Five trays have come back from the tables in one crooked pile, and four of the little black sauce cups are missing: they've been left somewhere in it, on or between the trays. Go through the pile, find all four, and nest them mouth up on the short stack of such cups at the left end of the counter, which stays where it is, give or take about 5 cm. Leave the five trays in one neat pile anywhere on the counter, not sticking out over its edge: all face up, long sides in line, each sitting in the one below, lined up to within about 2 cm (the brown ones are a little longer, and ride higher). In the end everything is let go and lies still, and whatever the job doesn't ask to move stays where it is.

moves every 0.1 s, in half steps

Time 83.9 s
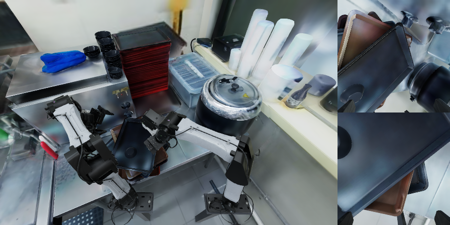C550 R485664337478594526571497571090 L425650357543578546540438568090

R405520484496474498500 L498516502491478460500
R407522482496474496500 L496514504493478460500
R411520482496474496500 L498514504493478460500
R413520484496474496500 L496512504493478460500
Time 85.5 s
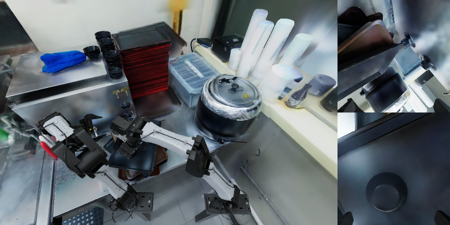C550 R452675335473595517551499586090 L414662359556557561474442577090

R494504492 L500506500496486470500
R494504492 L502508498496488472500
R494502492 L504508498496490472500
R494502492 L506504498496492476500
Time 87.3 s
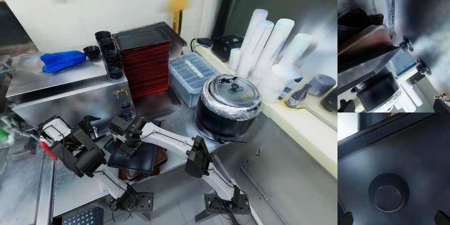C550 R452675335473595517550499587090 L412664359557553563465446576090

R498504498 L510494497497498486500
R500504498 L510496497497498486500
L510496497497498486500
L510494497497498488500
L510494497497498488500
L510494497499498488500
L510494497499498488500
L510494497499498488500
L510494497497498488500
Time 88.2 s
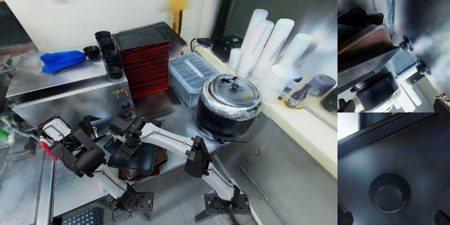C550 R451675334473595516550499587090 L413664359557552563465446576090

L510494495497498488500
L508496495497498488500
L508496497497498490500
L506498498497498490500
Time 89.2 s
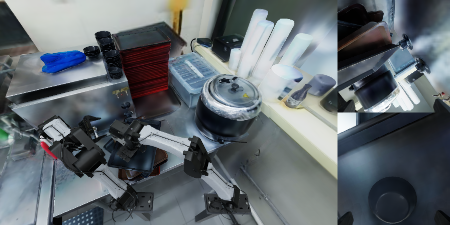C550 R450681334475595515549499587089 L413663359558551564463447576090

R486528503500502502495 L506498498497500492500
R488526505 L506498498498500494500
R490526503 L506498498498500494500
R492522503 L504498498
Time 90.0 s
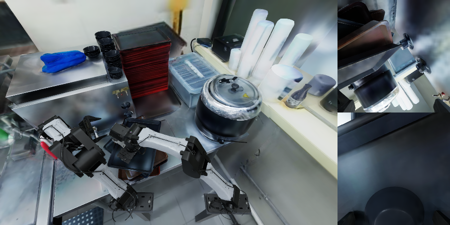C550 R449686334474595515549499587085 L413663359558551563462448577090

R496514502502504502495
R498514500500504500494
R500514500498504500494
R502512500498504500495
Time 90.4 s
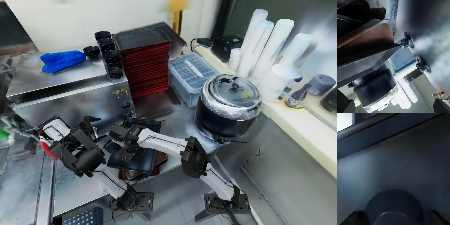C550 R448686334474595517549498587078 L414663358559550563461449577090

R502512500
R504512500
R504512500
R504512500
R504512500498504498495
R504512500498504498495
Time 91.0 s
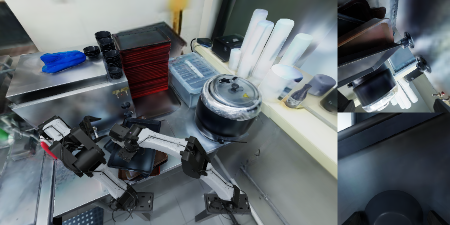C550 R448686334474595517549498587074 L414663358559550563461449577090

R504512498498504500495
R504512498
R504512498
R504512498
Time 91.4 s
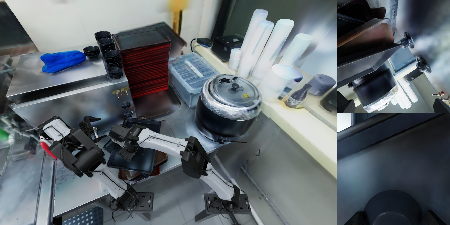C550 R448686335473595518549498587070 L414663358559550563461449577090

R504512498
R504512498
R504512498496502498495
R504512498496502498495
R504512498496502498494
R504512498496502498494
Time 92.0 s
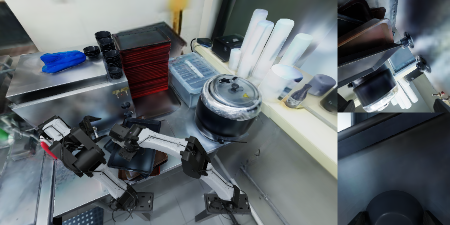C550 R448686335473595518549498587064 L414663358559550563461449577090

R504512498496502498494
R504512498496502498495
R504512498496502498495
R504512498496502498507
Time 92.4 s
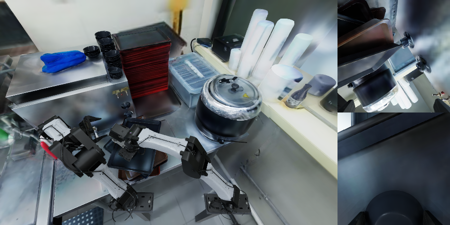C550 R448686334473595517549498587064 L414663358559550563461449577090

R504512498
R504510498
R504510496
R504510496
R504510496
R504510496
R504510496
R504510496
R498486494490500507500
R492462493485498515500
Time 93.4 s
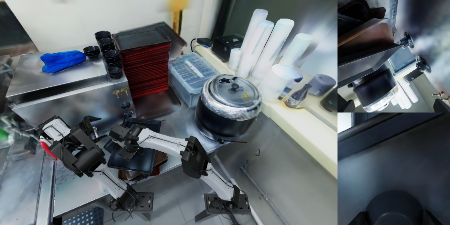C550 R448686334473595517550499587064 L414663358559550563461449577090

R482448497480496529500
R472436502477496542500
R471430510477496550500
R469426518480498555500
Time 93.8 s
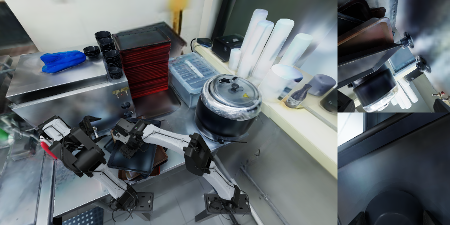C550 R447684334461592503549518585064 L414663358559550563461449577090

R472422526482500557500
R472420532484500559500
R472416536486502559500
R474414538486502559500
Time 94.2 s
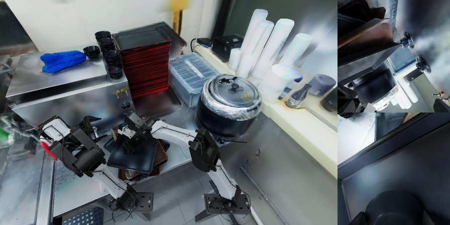C550 R447682337442581490545541579064 L414663358559550563461449577090

R476408540488502559500
R479402541488502559500
R481392543490504559500
R481384543492504561500
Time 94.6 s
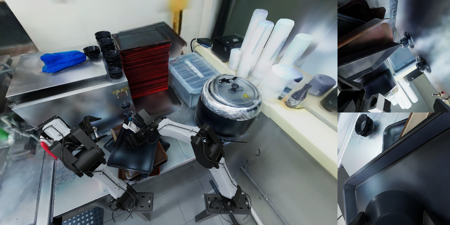C550 R446680341429568483538559571064 L414663358559550563461449577090

R481376543492504561500
R481366543494504565500
R481358545494502567500
R483356543496502566500
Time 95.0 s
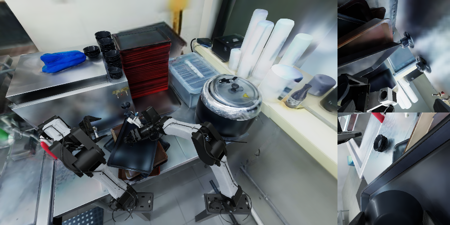C550 R446676347414547478527577558064 L414663358559550563461449577090

R485354543496502566500
R489360541498504566500
R492368539496504564500 L516496503500498500500
R495374540496504564500 L532492506500496500500
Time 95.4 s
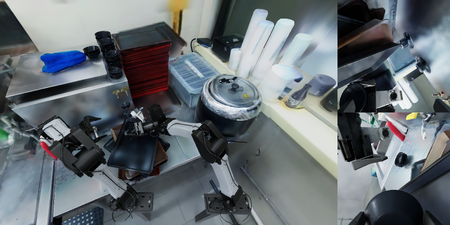C550 R445666352405523477509587548064 L414664359559550564461449577090

R497384540496504562500 L552486505
R501402540494506559500 L568474502
R504420536493506551500 L568466504
R506426532495506544500 L560470502
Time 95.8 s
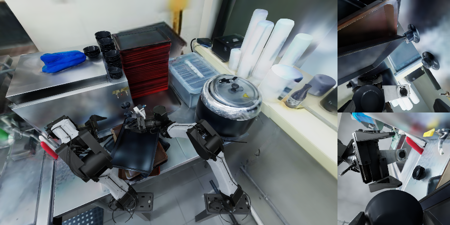C550 R444662357403501478492592538064 L423662359558551563461449577090

R506424528501506540500 L550478501
R506428524506508534500 L542486499
R503432522510508527500 L536486498
R501434522512510523500 L532488498
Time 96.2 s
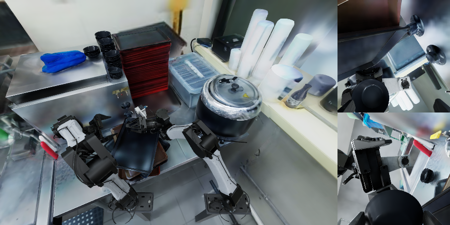C550 R445662358403492477485594532064 L428660359558551564460449576090

R500440524513510521500 L530488496
R500444526513510519500 L530488496502502498500
R498448528513512519500 L530488494
R500450528513512517500 L530488494
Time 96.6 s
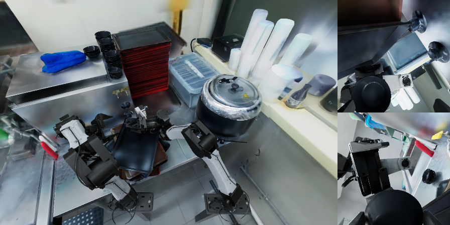C550 R444662358403490477483594530064 L430659359558551564460450577090

R500446526515512517500 L526490492
R500442526515512517500 L522490495
R500440526515512519500 L516492495
R500442526515512517500 L516494497
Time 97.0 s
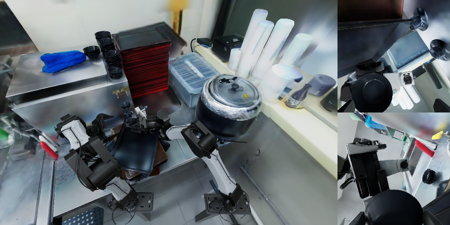C550 R444662358403489477483594530064 L431659359558551564460450577090

R502444526515512517500 L516492495
R502444524515512517500 L516492495
R502444524515512517500 L516492495
R500444524517512515500 L516492495
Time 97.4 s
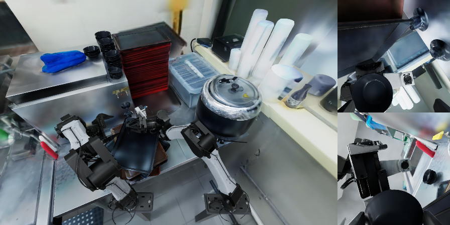C550 R444662358403489477482594530064 L431659359558551564460450577090

R500446524515512515500 L516492495
R500446524515512515500 L514492497
R500446524515512515500 L508496499
R500446524515512515500
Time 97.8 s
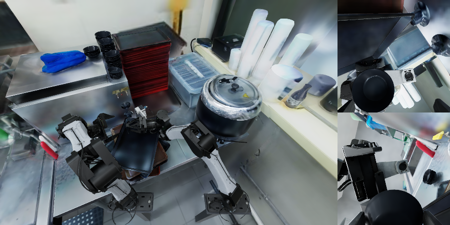C550 R444662359403489477482594530064 L433658358559550564460449576090

R500446524515512515500
R501452522515512513500
R503464514513508511500
R503476508508506507500
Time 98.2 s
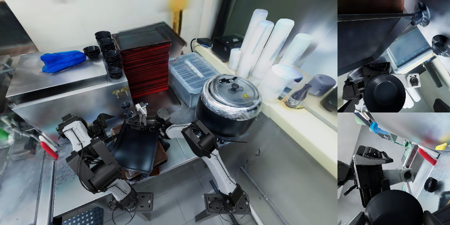C550 R444658361403486481480592534064 L433658358559550564460449576090

R502478502506504506500
R500482502506502504500
R500482500506502504500
R500482500506502504500
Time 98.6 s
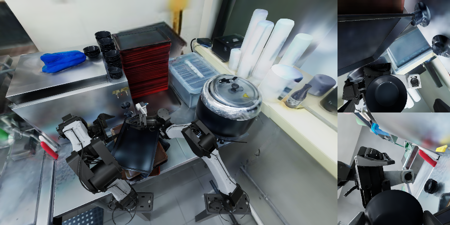C550 R444657362403485481479591535064 L433658358559550564460449576090

R500484500504502504500
R502484500
R502484498
R502484498
R500484498
R500486498
R502486498 L522504503498502504500
R502486498 L543508507498502506500
R500486498 L555508515498502506500
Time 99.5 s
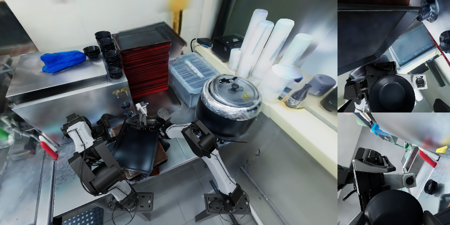C550 R444657362403485482479591535064 L439659358561550562462449578090

R500486498 L545504519499498508500
R500486498 L522504525499494508500
R502486498 L508508524498492506500
R502486498 L497508518498492506500
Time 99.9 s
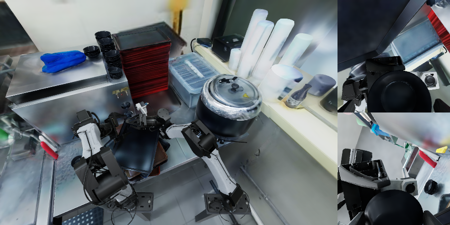C550 R444657362403485482479591536064 L446659360561550561463450578090

R500486498 L493508514498494506500
R500486498 L489504511499494508484
R500486498 L488504507499496508484
R502486498 L488504505499496508491
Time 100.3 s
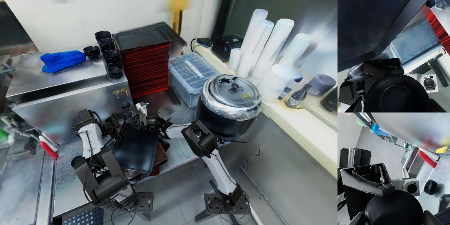C550 R444657362403485482479591536064 L447659361561550562462450578074

R502486498 L490504503499496508500
R502486498 L490504503499496508500
R502486498 L490504503499496508500
R500486498 L490504503499498508476
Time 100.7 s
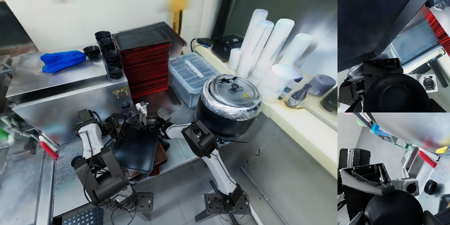C550 R444657362403485482479591536064 L446659361560550562462450578069

R502486498 L490506505499498508476
R500486498 L490506503498498506487
R500486498 L490506503498498506488
R500486498 L490506503498498506488
R500486498 L490506503498498506488
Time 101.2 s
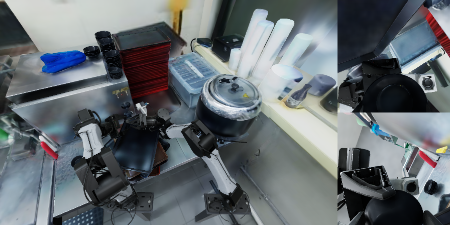C550 R444657362403485482479591536064 L446659362560550562462449577062

R500486498502500502514 L490506503498498506490
R502488498502500502514 L492506503498498506490
R502488498504500502510 L492504503498498506490
R502488498 L494502502
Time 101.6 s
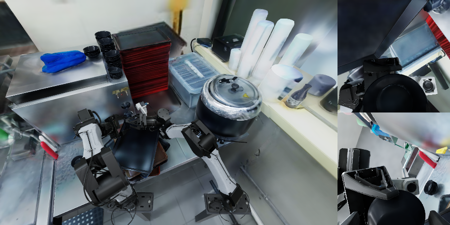C550 R444657362403484482479591536077 L446660362559552562462450578062

R502488498
R500488498
R524498500506498494500 L479506481497504508490
R548508503511498485500 L459514461491510517490
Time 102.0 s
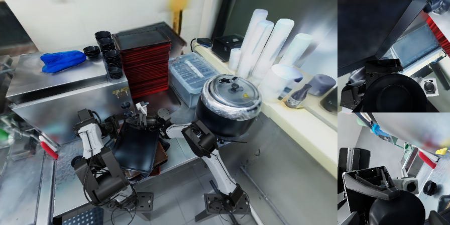C550 R445657362403485482480590538077 L444660361558553562464449578062

R576512493518500473500 L439520456486510529490
R591514480522502465500 L431528456482510537490
R566512474518498469500 L456526467484510531490
R560514460518496469500 L460524470484510531490
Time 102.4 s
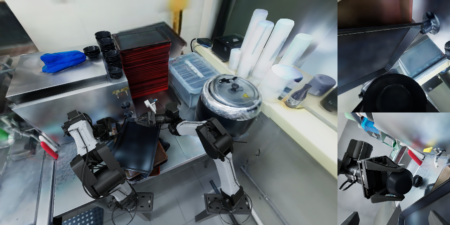C550 R457653362401498486492586550077 L435662356550566557475448582062

R563530454516496463500 L454524473484508535490
R559546454508496463500 L457520479486506531490
R569530455512498465500 L450520477486506533490
R575524457516498465500 L446522473484508533490
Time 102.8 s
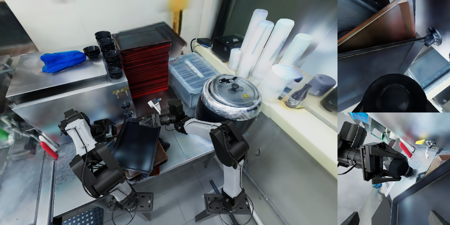C550 R466653357402514488504581559077 L429664353540576552486449585062

R571528457510498467500 L448520475486506531490
R577520457512498467500 L442520474484506533490
R583524453512498465500 L438518472484508535490
R577528455510498467500 L440516474486508533490
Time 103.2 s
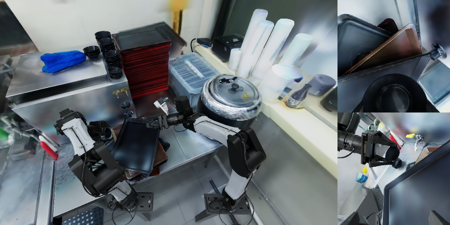C550 R476650354404527492515571569077 L421666350528584546496453588062

R583522455512498467505 L434518472486508535490
R587522454512498465505 L430520468484508537490
R579524457508498467500 L432516474486506533490
R581516457510498467500 L426516475486506537490
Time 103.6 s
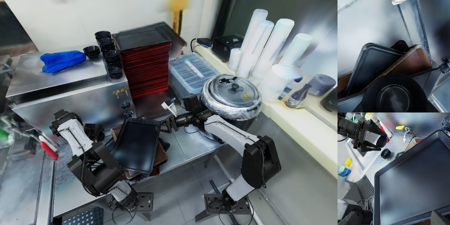C550 R488648350409541498525560576081 L412668346516590540505459591062

R583510455514498467500 L420518477487506541490
R574506461512500473500 L427516481488506537490
R578496461514500473500 L422518479488506539490
R582494459516500471500 L420522475487506541490
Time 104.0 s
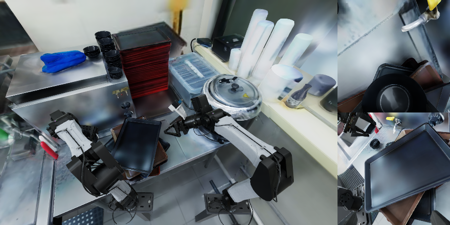C550 R500647346415552506534546582081 L403669342501594535515465593062

R570502463510500473500 L430522478488506537490
R574498461514500473505 L430524474486506539490
R578498459516500471505 L426522473487506541490
R566500462510500475500 L434516476488506537490
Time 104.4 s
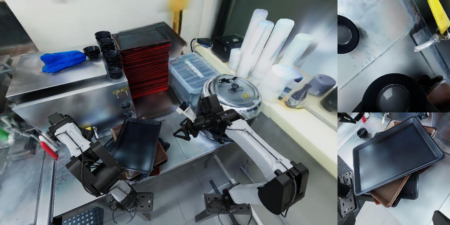C550 R511644343422561516541530586086 L395673339487595530522473594062

R570496459512498473500 L430508474489506541490
R573496457514498471500 L426500475487506545490
R564500462510500475500 L436498476490504539490
R566494460513500477500 L428490475489504545490
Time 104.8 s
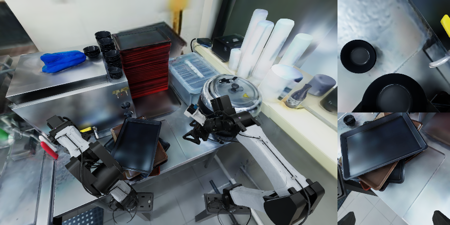C550 R521641339431567525545513588086 L387675336474593525529483594062

R566492460513500477500 L422486473489506549490
R552498469507500482500 L434484478491504541490
R542494471505500488500 L432488478493504543490
R533496476501502492500 L435490482495504542490
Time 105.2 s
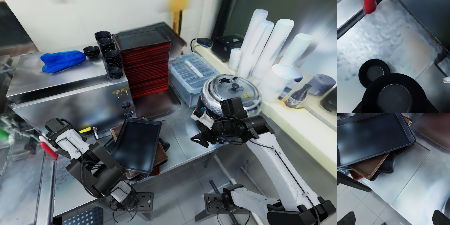C550 R529638337437570534547500588086 L380675333460589522534492594062

R527498480 L443492484494502536490
R515500481 L455496487496500528490
R505504484492498501500 L467498492499500520490
R499508484490498501500 L479508489499498514490
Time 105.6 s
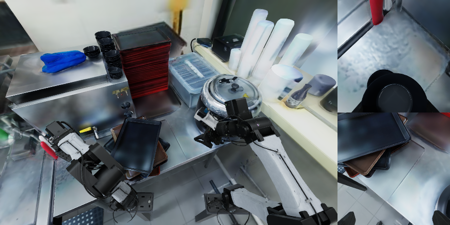C550 R532637336439570537548496587086 L376677331453586520536498593062

R497508484490498503500 L483508489499498510490
R497508484490498503500 L485506491499498510490
R497506484490498503500 L485504491501496510490
R497508484490498503500 L485508491499496508490
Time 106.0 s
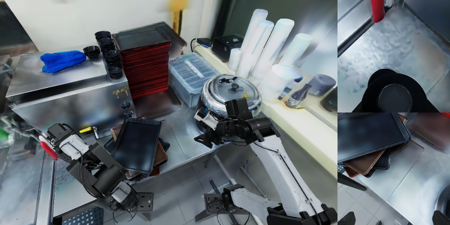C550 R532637336439570537548496587086 L377680330452586519536499593062

R497508486490498503500 L485508491499496508490
R497508486490498503500 L484502493501496508490
R497508486490498503500 L486500493501498508490
R497508486490498503500 L486498493501498508490
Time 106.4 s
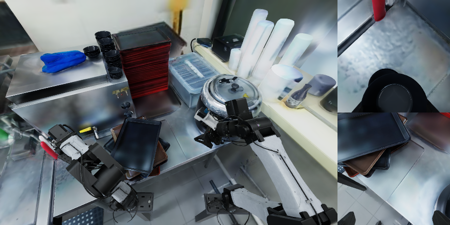C550 R532637336439570537548496588086 L376681330452586519536499593062

R497508486488498503500 L486496495501498508490
R497508486490498503500 L488496495500498506490
R495506488492498503500 L488496495500498506490
R495504492492498503500 L488496495500498506490
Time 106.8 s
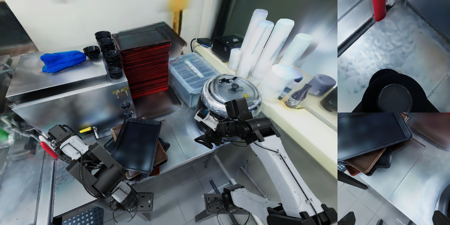C550 R533638335440571536548497588086 L376681330452585519536499593062

R495504492494498504500 L488496497500498506490
R494502492494498504500 L488496497500498506490
R494502492494498504500 L488496497500498506490
R494502492494498504500 L488496497500498506490
R494502492494498504500 L488496497500498506490
R494502492494498504500 L490496497500498506490
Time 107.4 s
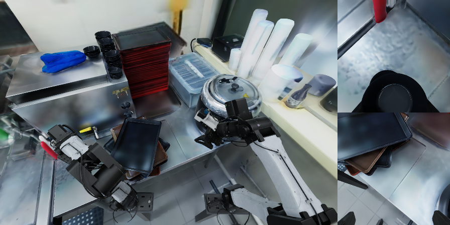C550 R533638335440571535548497588086 L376681330451585519535499594062

R494502492494498504500 L492498497
R496502494494498502500 L496498496
R496502496 L498498496
R498502498 L498498496
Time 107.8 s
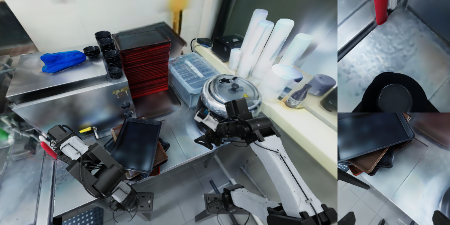C550 R532638334439571534547499588086 L375681330450584519535500594062

hold
hold
hold
L500524494
L499550488502500500490
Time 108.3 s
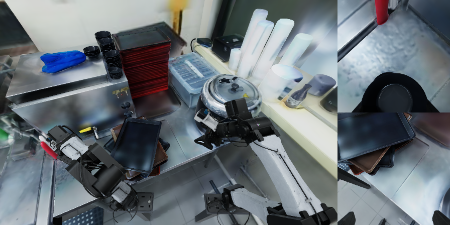C550 R532638334439572533547500588086 L375683329450584519535500594062

L501566486
L495564492
L492550506
L491544513504504500490
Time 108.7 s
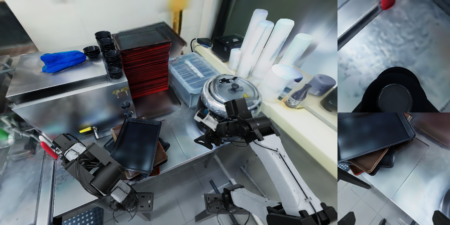C550 R532638334438572533547500588086 L376692325450585517534501594062

L493532512504504500490
L493524512
L499518510504504500508
L501514508
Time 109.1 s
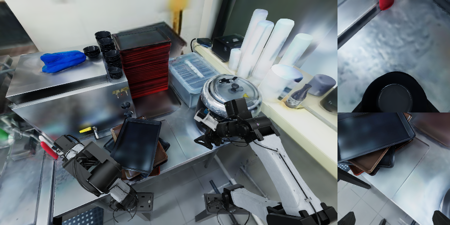C550 R532638334438572533547500588086 L375695326449584518534500594062

L502514506502502496516
L502512506502502496516
L502510506502502496510
L502512506
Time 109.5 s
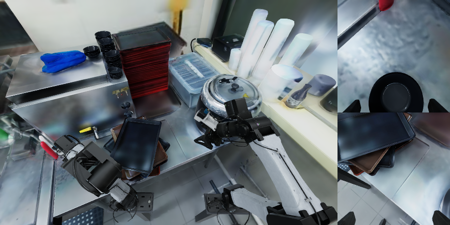C550 R532638334438572533547500588086 L375695326448583519535500594077

L504512506
L504512506
L504500506502502494510
L504488504502502494510
L504464504502502494506
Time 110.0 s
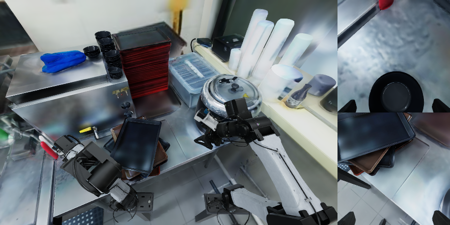C550 R532638334438572533547500588086 L375695326449584518535500594087

L502440506
L517430517507516492500
L537438522511528485500
L556462522515540479500
